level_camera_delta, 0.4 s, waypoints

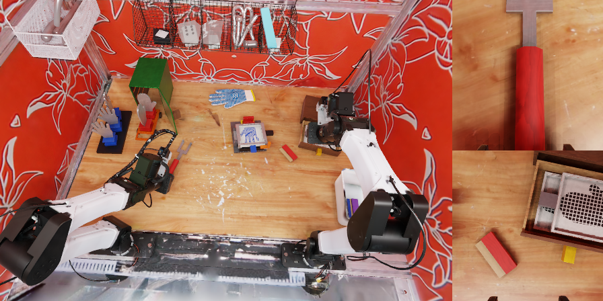R 322 688 466, 3 87 50, 100 -1 -5, 40. L -201 833 375, 20 80 57, 94 1 -35, 49. Camera 857, 2 86 50, 100 -2 0

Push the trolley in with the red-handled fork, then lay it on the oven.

R500500500500500500500 L528488559520503491501
